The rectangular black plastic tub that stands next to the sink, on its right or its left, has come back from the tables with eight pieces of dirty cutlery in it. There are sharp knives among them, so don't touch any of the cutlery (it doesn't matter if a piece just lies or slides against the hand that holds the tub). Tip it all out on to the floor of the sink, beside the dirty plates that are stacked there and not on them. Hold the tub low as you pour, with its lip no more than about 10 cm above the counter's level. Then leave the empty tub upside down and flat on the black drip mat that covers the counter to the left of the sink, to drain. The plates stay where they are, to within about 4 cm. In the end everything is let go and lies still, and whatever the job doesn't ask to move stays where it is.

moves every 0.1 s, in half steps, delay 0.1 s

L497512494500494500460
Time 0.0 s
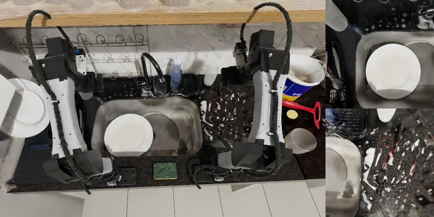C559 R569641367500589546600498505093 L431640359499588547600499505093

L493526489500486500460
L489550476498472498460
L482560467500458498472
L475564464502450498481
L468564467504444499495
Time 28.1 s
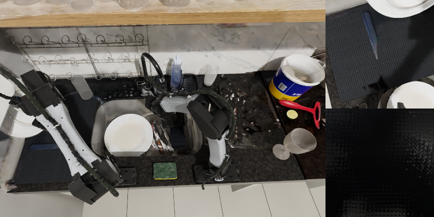C559 R520713353536592513593464500069 L398650325448585511523502597029

R496420501538458503490
R495426507540454501490
R487438508537452497490
R479444507535452493490
R460444509535450493490
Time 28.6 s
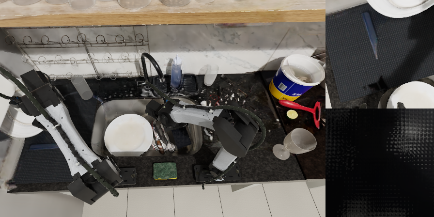C559 R518700350526589536592465520069 L398650325448585511523502597029

R451446508535450493490
R442448510535450493490
R438448512535452493490
R432450513535452493490
R427448516535452495490
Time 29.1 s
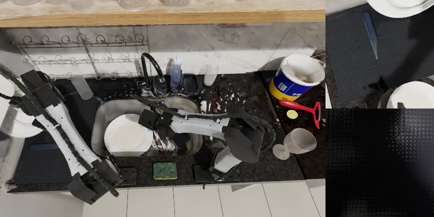C559 R509693347516582555578456544069 L398650325448585511523502597029

R422444522536452501490
R418442525538452505490
R411438529539450507490
R407440530539450507490
R405444532537450507490
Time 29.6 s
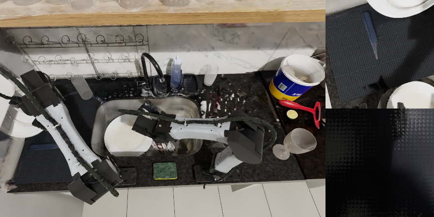C559 R496688348499575567558446561069 L398650325448585511523502597029

R401444533537450509490
R395446532537450511490
R389448530537448513490
R384454525534446515490
R382460521530444514490
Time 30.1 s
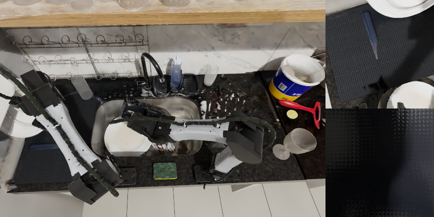C559 R482683352478564573536436567069 L398650325448585511523502597029

R385464515528444516490
R386462509528442520490
R394460508527442522490
R398456507525442524490
R399452503523440525490
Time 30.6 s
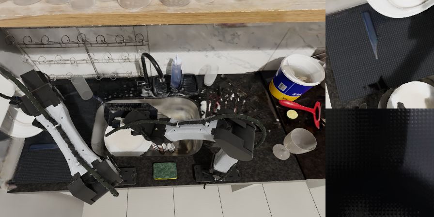C559 R467684352457559568513429570069 L398650325448585511523502597029

R399450501523438527490
R399448499522438529490
R400444497522438529490
R396438494522436531490
R390426495524436533490
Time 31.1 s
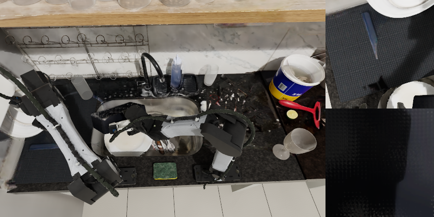C559 R456688352437557552490427567069 L398650325448585511523502597029

R381418496527436536490
R380416494531436536490
R376420493538438533490
R376424495540442532490
R404426497534456531490
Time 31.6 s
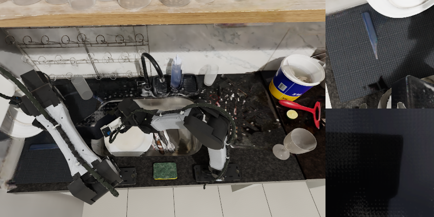C559 R438688351420552529469422554069 L398650325448585511523502597029

R406430506538462531490
R404436511540464530490
R407438516538468529490
R405444518540470530490
R405452520540470530490
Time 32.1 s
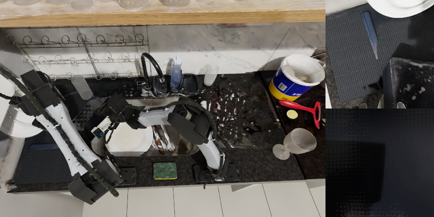C559 R424688352414547519462415536069 L398650325448585511523502597029

R398462521540470530490
R397466513536472533490
R397460502531472538490
R395462498529472540490
R420456495523478537490
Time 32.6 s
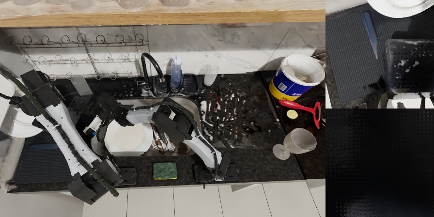C559 R407693357409539514463408515069 L398650325448585511523502597029

R431458489519480537490
R436460483515480538490
R434462483515480540490
R442464482513482538490
R458466482512486534490
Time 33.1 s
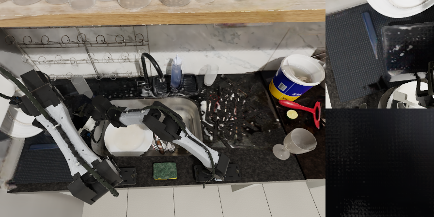C559 R396697358405530510471405507069 L398650325448585511523502597029

R470468484510488530490
R478470485507490525490
R480472485505490523490
R482474483505490523490
R484480484505492521490
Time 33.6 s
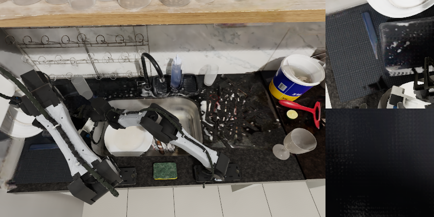C559 R393699358404525508475403504069 L398650325448585511523502597029

R486484484505492521490
R486484484504492519490
R486482484504492517490
R488480484504492517490
R488480484504492515490
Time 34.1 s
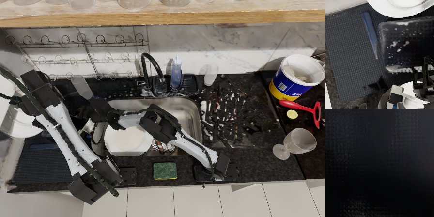C559 R393699358403523508477403504069 L398650325448585511523502597029

R488480484504492515490
R488480484504492515490
R490480485504492515490
R492478487504494513490
R491476489503494510490
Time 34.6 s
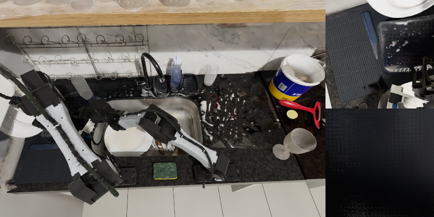C559 R392700357402521507479402503069 L398650325448585511523502597029

R493476491503496510490
R496476497503498508490
R499476508503502506490
R500478514503504506490
R502482514501504504490
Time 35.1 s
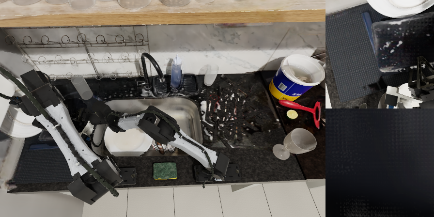C559 R391699354402518503482402502069 L398650325448585511523502597029

R500484512
R501488508
R499490506
R499492506
R499492504
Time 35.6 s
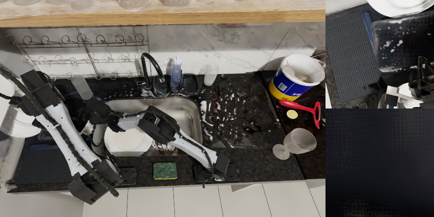C559 R391698354401517503483401502069 L398650325448585511523502597029

R499494504
R501496504
R502496502
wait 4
R502504502
R500510502
R500510500
R500516500
R500522500
R500524500
R500530500
R502538500
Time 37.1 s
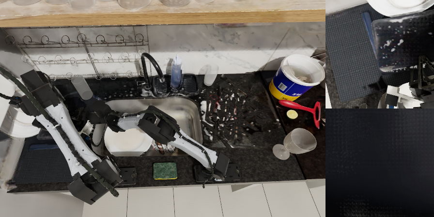C559 R390697355401516503484401501069 L398650325448585511523502597029

R502542500
R502548500
R502556500
R502556500
R502554500
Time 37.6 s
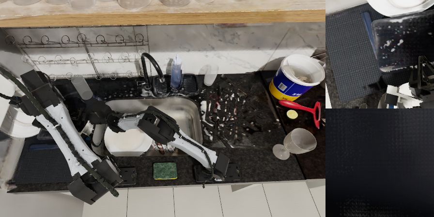C559 R390698355401515504485401501069 L398650325448585511523502597029

R502552500
R500544500
R500546500
R500548500
R502548500
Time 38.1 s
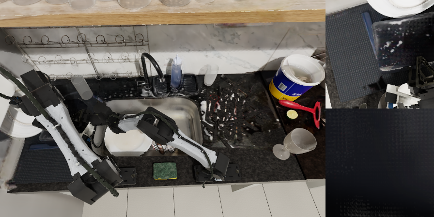C559 R390702355401515503485401501069 L398650325448585511523502597029

R502552500
R502558500
R504558501499500494490
R504564499499500494490
R506570499499500492490
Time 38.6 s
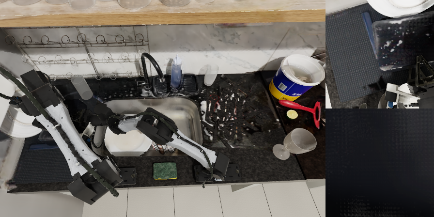C559 R390702355401513504487401501069 L398650325448585511523502597029

R506570499499500492490
R506574499497500490490
R506580499498500488490
R506580499498500488490
R508584497498500488490
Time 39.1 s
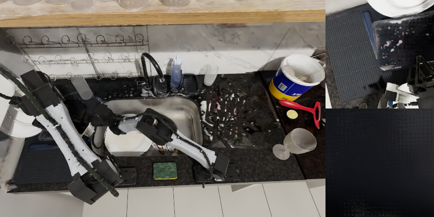C559 R390703355401511504489401501069 L398650325448585511523502597029

R508588497498500486490
R508590497498500486490
R508588497496500483490
R510588497496500483490
R510586497496500481490
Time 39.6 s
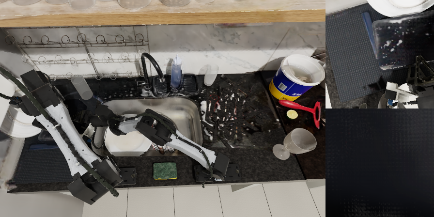C559 R389703355400509504491400500069 L398650325448585511523502597029

R510586497496500481490
R510586497496500481490
R510586497496500481490
R511584495496500481490
R500500500500500500490
R500500500
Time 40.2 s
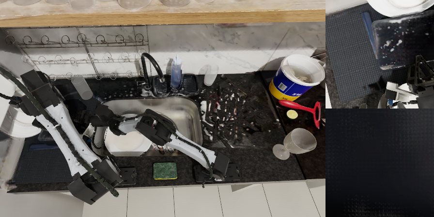C559 R389704355400508503492400500069 L398650325448585511523502597029

hold
R500504500
R498504500499500492517
R496502499500500484517
R496502499500500470515
R500518498496502455500
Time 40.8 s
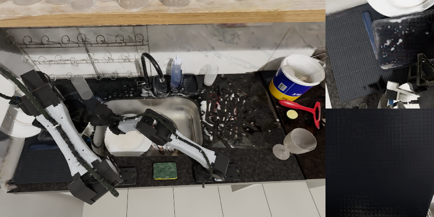C559 R388702355400508502492400499084 L398650325448585511523502597029

R516518498496502455500
R535514497495500459500
R551506495496500469500
R559500496497500477500
R565486499496500481500
